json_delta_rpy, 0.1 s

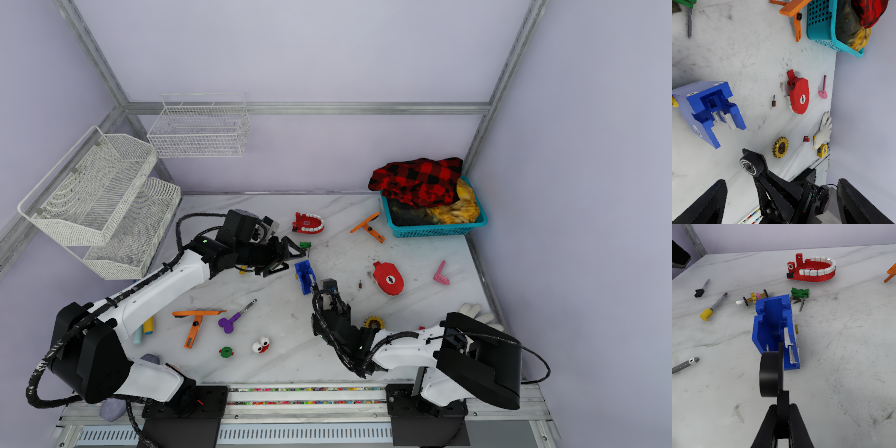R 231 -35 104, 81 37 -45, 33 -93 -17, 8. L 304 39 207, 24 -73 -64, 4 -65 76, 75. Camera -105 -70 883, 62 -1 -79, -1 -100 1

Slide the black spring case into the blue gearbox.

{"right": {"position": {"x": -3.3, "y": -2.5, "z": -13.4}, "rotation": {"roll": -2.2, "pitch": -0.2, "yaw": 0.5}, "grip": 0.00}, "left": {"position": {"x": 3.9, "y": -0.3, "z": -5.4}, "rotation": {"roll": 3.0, "pitch": 1.2, "yaw": 0.9}, "grip": 0.83}}
